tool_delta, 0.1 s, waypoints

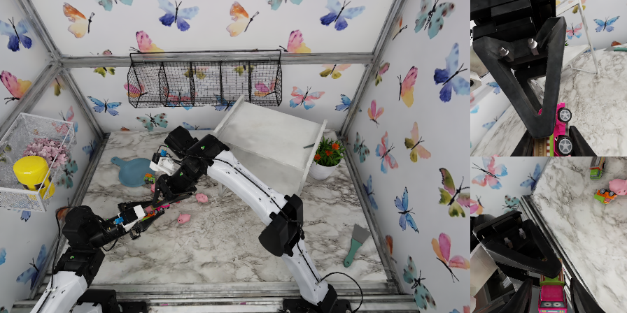R -207 636 357, -66 69 -28, 48 68 55, 38. L -223 654 348, 83 9 55, 46 44 -77, 32. Camera 893, 0 77 63, 100 0 0

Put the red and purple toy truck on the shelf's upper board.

R501502500500501500482 L500501500500500500496
